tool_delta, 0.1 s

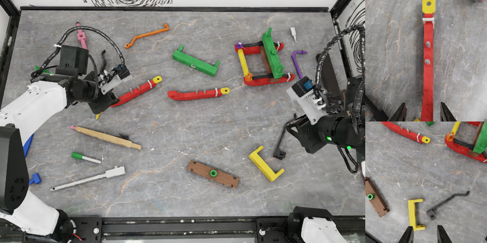R 272 644 240, -31 86 41, 83 4 55, 27. L -191 789 385, 38 86 34, 53 9 -84, 37. Camera 853, 2 93 36, 100 -2 0

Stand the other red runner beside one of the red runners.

R501507496495500502501 L498502502499500500499
